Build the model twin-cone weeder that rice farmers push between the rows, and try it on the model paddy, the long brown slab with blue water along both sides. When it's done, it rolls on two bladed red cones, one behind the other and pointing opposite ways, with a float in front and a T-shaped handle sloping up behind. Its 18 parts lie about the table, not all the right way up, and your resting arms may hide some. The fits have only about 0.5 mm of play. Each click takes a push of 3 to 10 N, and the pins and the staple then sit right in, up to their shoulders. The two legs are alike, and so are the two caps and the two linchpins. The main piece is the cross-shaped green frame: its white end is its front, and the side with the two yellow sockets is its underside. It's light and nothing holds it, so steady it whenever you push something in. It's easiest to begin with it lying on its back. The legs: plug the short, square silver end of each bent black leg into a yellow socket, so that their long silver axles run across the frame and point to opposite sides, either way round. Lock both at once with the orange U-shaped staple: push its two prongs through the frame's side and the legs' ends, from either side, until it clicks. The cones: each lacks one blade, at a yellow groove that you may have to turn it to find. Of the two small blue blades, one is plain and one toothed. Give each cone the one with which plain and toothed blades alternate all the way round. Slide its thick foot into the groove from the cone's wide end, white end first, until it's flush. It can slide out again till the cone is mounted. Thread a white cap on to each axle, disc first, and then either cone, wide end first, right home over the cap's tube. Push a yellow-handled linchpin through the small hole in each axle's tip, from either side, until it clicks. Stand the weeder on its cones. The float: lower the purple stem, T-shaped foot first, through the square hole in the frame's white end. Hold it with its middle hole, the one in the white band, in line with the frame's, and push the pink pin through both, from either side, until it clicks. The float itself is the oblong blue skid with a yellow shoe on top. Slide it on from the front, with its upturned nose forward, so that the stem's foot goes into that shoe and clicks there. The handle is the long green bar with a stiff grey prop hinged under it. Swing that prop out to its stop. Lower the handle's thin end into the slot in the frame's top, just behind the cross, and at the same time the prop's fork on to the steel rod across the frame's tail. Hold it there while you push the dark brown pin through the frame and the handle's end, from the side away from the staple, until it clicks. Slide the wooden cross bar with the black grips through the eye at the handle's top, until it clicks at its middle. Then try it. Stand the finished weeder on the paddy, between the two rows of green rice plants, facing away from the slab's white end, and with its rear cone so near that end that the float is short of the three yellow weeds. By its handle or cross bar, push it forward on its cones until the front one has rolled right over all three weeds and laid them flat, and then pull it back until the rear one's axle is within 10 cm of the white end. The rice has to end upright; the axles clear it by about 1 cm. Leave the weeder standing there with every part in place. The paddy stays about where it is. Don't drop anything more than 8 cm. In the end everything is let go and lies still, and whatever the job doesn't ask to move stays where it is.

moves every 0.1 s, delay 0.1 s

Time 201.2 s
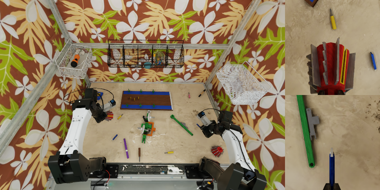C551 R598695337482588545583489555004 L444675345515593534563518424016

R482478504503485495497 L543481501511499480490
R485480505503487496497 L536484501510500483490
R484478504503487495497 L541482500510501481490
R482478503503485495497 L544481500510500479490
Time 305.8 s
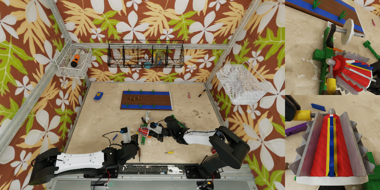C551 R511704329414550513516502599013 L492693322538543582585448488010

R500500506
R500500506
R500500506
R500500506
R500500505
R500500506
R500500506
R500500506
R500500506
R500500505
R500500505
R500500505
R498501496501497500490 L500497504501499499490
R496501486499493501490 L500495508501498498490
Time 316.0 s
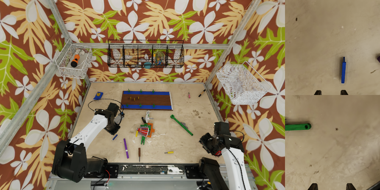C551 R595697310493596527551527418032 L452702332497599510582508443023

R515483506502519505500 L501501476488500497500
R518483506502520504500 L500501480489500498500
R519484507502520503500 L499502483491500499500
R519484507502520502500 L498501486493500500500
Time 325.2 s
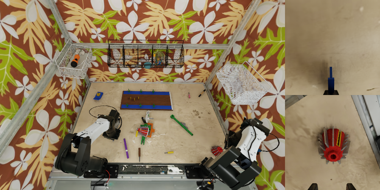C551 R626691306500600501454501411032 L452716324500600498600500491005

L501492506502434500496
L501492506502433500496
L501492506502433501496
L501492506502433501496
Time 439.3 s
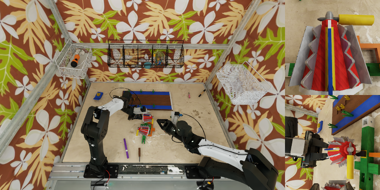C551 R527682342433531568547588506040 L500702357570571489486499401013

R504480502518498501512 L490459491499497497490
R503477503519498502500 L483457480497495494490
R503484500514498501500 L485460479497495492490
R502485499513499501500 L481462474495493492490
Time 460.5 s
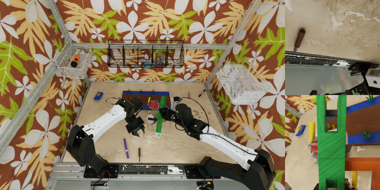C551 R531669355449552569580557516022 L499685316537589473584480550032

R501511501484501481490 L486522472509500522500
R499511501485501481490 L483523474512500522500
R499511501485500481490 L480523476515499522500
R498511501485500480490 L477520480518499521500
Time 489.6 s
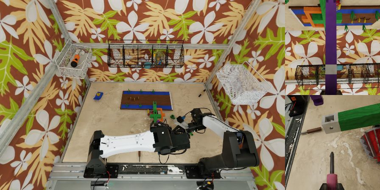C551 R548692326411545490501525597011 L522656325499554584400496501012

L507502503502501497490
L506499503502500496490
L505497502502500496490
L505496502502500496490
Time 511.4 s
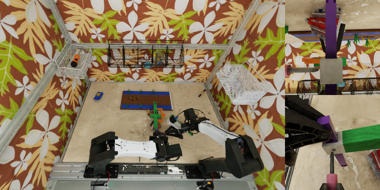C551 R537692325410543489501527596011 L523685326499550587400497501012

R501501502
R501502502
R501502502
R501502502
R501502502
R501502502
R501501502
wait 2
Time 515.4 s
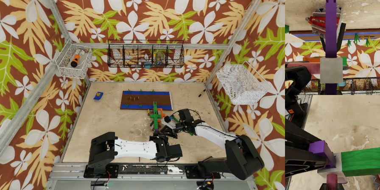C551 R529692325410543489501527596011 L523685326500550587400497501012

R486482501508494508490 L549486489496504469490
R486482501508494508490 L549486489496504469490
R489486501507495506490 L540489492497503474490
R491489502506496505490 L532492494497502479490
R491489502506496505490 L532492494498502479490
R492492502505497503490 L525494496498502483490
R494494502505498503490 L520496497498501487490
R495495502504498502490 L516497498499501489490
R495495502504498502490 L515497498499501490490
R496497502504499501490 L512498499499501492490
R497498502503499501490 L509498500499500493490
R498499502503499500490 L506499500500500495490
R498500502502500500490 L504500501500500497490
R499501503 L501500501500500499490
R500502503502500499490 L499501502500500500490
R500502503 L499501502
R500502502 L499501502
R500502502 L499501502
R500502502 L499501502
R500502502
R500502503
R500501503
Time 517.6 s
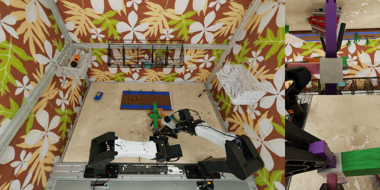C551 R529692326410543490502527596011 L523685326500550587400496502012

R500501502
R500501502
R500501502
R499501502
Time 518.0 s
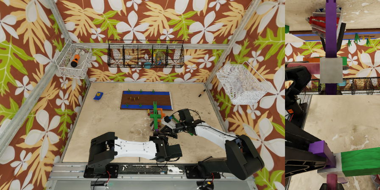C551 R529692326410543490502527596011 L523685326500550587400497502012

R500501502
R500501502
R500501502
R500501502
R500501502
R500501502
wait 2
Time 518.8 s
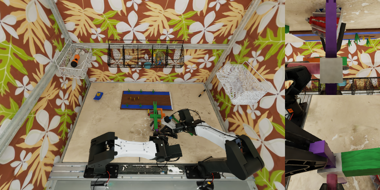C551 R529692326410543490501526597011 L523685326500550587400497502012

hold
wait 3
R499500501500501500520
R499500500500500500520
R504498500500500500516
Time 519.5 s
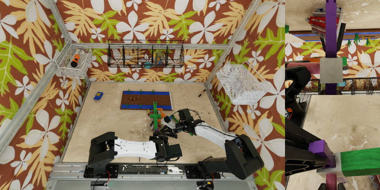C551 R529693327411544491503524597029 L523685326500550587400497502012

R508493498
R519486498 L499501500500500501520
R528481499 L499500500500500501520
R531479496499498504500 L499491500500500501517
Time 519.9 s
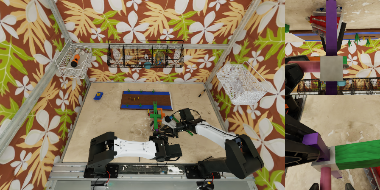C551 R534692329412547493505523597030 L523684326500550587400498502030

R529480491500496505500 L499482500
R519489486502496509505 L497474500499499501500
R510496484505496512505 L495468500499498500500
R503502482506497514500 L484478500496494495500
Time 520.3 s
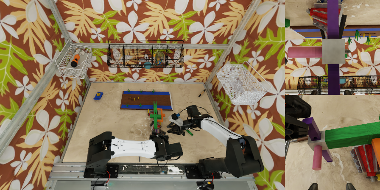C551 R542691330412547495505519598034 L523677326501550587400500501030

R501504484509498515500 L473490499493490492500
R501500490512499516500 L466502501490487489500
R500497495514499517500 L464509502489485488500
R500497496515499517500 L464515503488484488500
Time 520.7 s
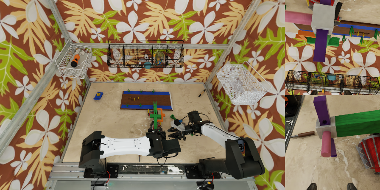C551 R543697326408540499504512599034 L515672327499554584401512491030

R500497495515499517500 L467516504488484487500
R500493496512499514500 L468516505488484485500
R499488498508498511500 L469516505489484485500
R498484499504498509500 L471516505489484484500
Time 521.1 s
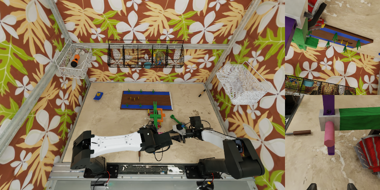C551 R544699326406533504504499600034 L503674330494562578408527471030

R498486496501498508500 L473516506490485483500
R499488494499498508500 L475516507491485482500
R499489493498498507500 L476515508491485482500
R499489492498498507500 L479514508491485481500
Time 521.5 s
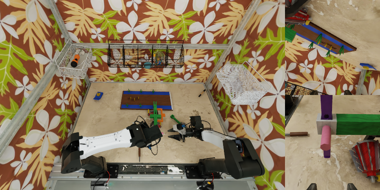C551 R543699327405532505504497600034 L494676333492567573418538457031

R499490492497498507500 L480514509492485481500
R499490492497498507500 L480515509492486481540
R499490492497498507500 L481515509493486481540
R499490492497498506500 L482514510493486480523
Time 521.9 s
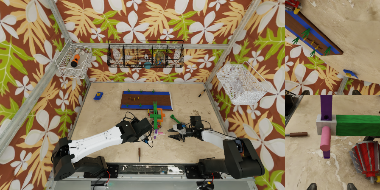C551 R543698327405532505504496600034 L484678337492572569434548442070

R499491492497498506500 L483514510494487480500
R499491491497498506500 L484514511494487480500
R500491491497498506500 L485514512495488480500
R500491491497498506500 L486513514495487479500
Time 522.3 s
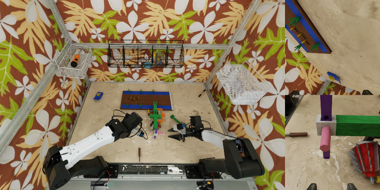C551 R543698327405531505504496600034 L474681340494576565454556431071

R499491491497498506500 L485513515496487478500
R499491491496498506500 L485512516496487477500
R499491492497498506500 L484512517497487476500
R499491491497498506500 L485512519498488476500
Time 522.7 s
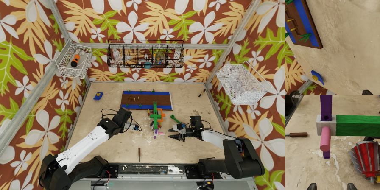C551 R543698327405531505504496600034 L464684345496578562478560423071

R500491492497498506500 L486512520499488475500
R500491491497498506500 L487511521499489475500
R499491491497498506500 L487509522500489475500
R499491491497498506500 L487509524501489475500
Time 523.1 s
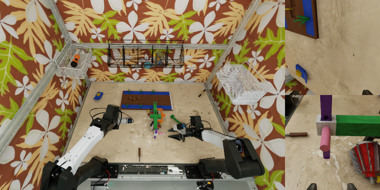C551 R543698327405531505504496600034 L454687350500579561505561421071

R499491491497498506500 L487511524501489475500
R499491491497498506500 L487513525501489475500
R499491491497498506500 L486512526502490475500
R500491491497498506500 L486511528504490475500
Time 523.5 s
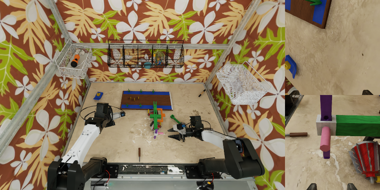C551 R543698327405531505504496600034 L445690356505578563530559425071

R499491491497498506500 L485510529504490475500
R500492492497498506500 L485510529505490475500
R500493492496499505500 L485509530505490476500
R500493492497499505500 L484508531506491476500
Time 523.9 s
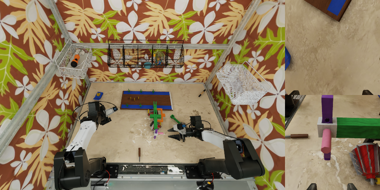C551 R543698327405530505504496600034 L435694363509575566553552433071

R500494492497499505500 L484508531507491476500
R500494493497499505500 L481507533508490477500
R500494493497499505500 L480504535509490477500
R500494494497498504500 L478503538510490477500
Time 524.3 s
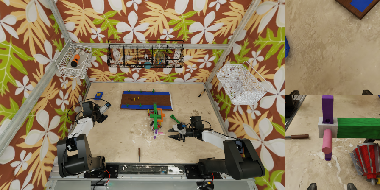C551 R543697327405530505504497600034 L427699369513571569571542443071

R500494494498498504500 L475501541511490476500
R500494494498498504500 L484495535511494482500
R500494495498499504500 L484495535511494483500
R500493495498499504500 L482496536512493482500
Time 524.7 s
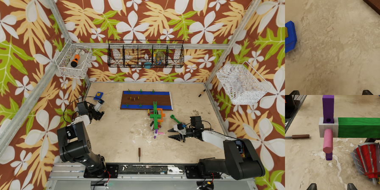C551 R543698326405530504504498600034 L419702377516565574583532455071

R500494495498499504500 L483498532510494485500
R500494495498499504500 L480501533510494484500
R500494495498499504500 L479500535511494483500
R500494495498499504500 L482499532510495485500
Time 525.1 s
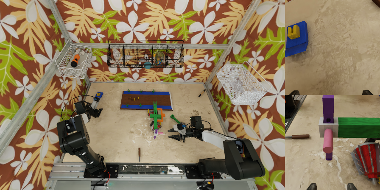C551 R543698326405530504504498600034 L412705385516558580591522465071

R500493495498499504500 L481501532510495485500
R500494495498499504500 L483501532510495486500
R500494495498499504500 L482502533510496486500
R500495495498499504500 L484503529508496488500
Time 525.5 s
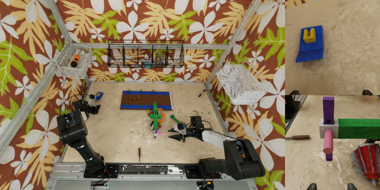C551 R543697326404529504504498600034 L404708393515551585596511476071

R500495495498499503500 L488502525508498490500
R500496495499499503500 L492501523507499491500
R500496496499499503500 L493502520506500492500
R500496496499499503500 L494503516505500493500
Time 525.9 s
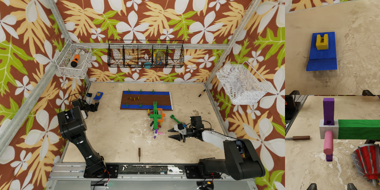C551 R543697326404529504504498600034 L402708398515547587598506480071

R499496495498499503500 L495503514505500494500
R500496495498499503500 L496504513505501495500
R500496496499499503500 L496505513505501495500
R500496496499499503500 L495505513505501495500
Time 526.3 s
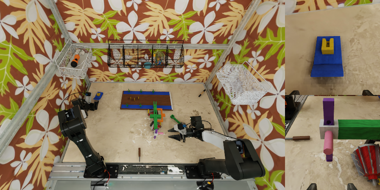C551 R543697326404529504504498600034 L400709401515545588598503482071

R500496496499499503500 L496504511504501496500
R500496496499499503500 L498503508503502497500
R500496496499499503500 L499502506503502498500
R500496496499499503500 L500503505503503498500
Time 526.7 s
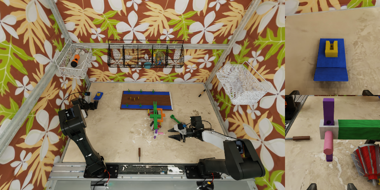C551 R543697326404528504503498600034 L399709402514543589599501483071

R499497496 L500503505503503498500
R499498496 L500503505503503498500
R500499498 L500503505503503498500
L500504505502503498500
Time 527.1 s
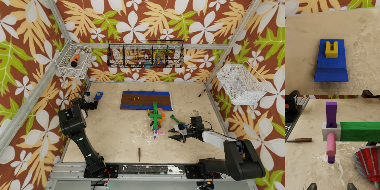C551 R543696325404526503503499600034 L399709402515543589599501483071

L500504505502503499500
L500504505502503499500
L501505504502503498500
L501505504502503498500
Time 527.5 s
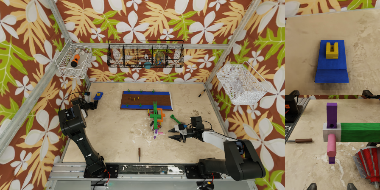C551 R543696325404526503503499600034 L399708403515543589599501483072

L501505504502503498500
L501505504502503498500
L501505504502503498500
L500505503
L500502502
L500498502
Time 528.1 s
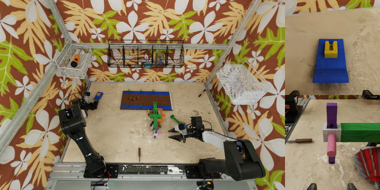C551 R543696325404526503503499600034 L399710403517542589598499481072

L500497502
L500498502
hold
hold
hold
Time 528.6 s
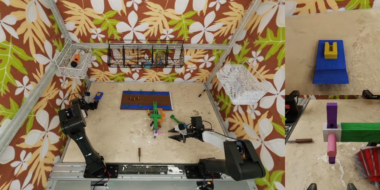C551 R543696325404526503503499600034 L399710404518541589598500481072

hold
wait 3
L501502502
L501503505
L502505507
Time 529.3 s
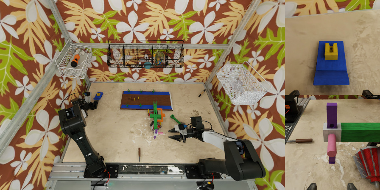C551 R543696325404526503503499600034 L399710404518541590598500481072

L503505507
L503505507
L503505508
L504505509
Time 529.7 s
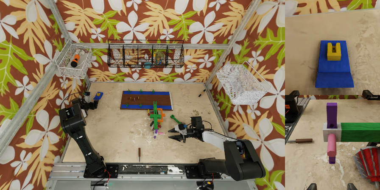C551 R543696325404526503503499600034 L398712406518541590598499481072

L505505508
L504505508
L503505509
L503506509
